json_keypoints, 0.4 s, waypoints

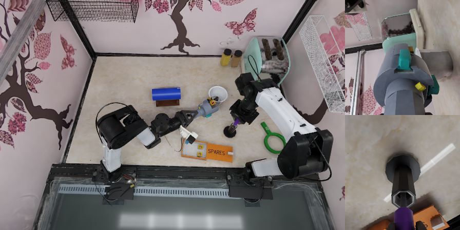R 229 -249 137, -1 1 -100, -69 -73 0, 18. L 264 -56 118, 50 -86 -7, 9 14 -99, 34. Camera -130 20 875, 46 3 -89, 3 -100 -2
{"right": {"points": [230.2, -250.0, 257.0, 242.1, -235.7, 136.9, 216.1, -263.1, 137.0]}, "left": {"points": [204.8, 47.4, 127.1, 267.0, -52.7, 91.9, 262.0, -60.0, 145.0]}}

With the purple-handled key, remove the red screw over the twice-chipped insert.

{"right": {"points": [230.4, -250.1, 242.4, 235.9, -242.2, 122.4, 222.1, -256.7, 122.5]}, "left": {"points": [204.9, 47.4, 127.2, 265.4, -55.0, 108.7, 263.6, -57.7, 128.4]}}
